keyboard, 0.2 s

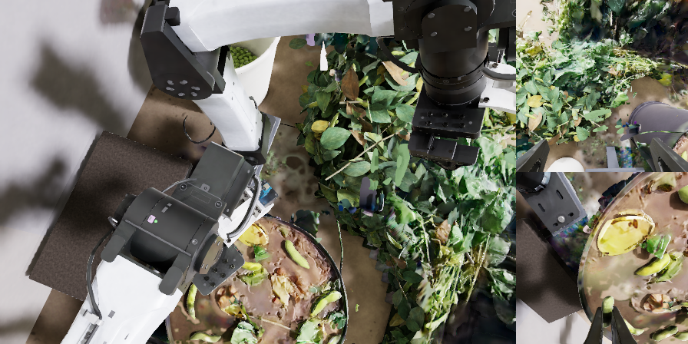R -73 598 51, 2 100 3, 63 1 -77, 10. L 238 468 186, 42 89 -16, -36 0 -93, 95. Camera 962, -1 96 27, 100 1 0

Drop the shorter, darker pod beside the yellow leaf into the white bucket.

R> x1
